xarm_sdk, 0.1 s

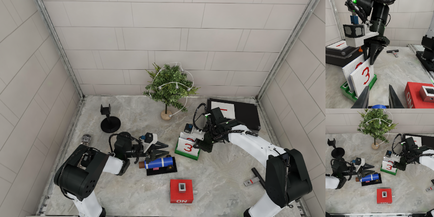R 325 -110 123, 18 46 -87, -94 34 -1, 19. L 273 33 170, 11 -99 -5, -99 -11 0, 30. Camera -129 54 922, 65 -1 -76, 0 -100 1
right.set_servo_cartesian([325.0, -110.0, 122.6, -179.3, 29.8, -109.6])
right.set_gripper_position(169)
left.set_servo_cartesian([273.5, 33.0, 170.5, 176.9, -87.4, -80.8])
left.set_gripper_position(268)

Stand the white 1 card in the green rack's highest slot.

right.set_servo_cartesian([316.8, -120.6, 137.8, -180.2, 29.3, -109.6])
right.set_gripper_position(163)
left.set_servo_cartesian([273.3, 33.1, 170.4, 176.6, -87.4, -80.6])
left.set_gripper_position(276)
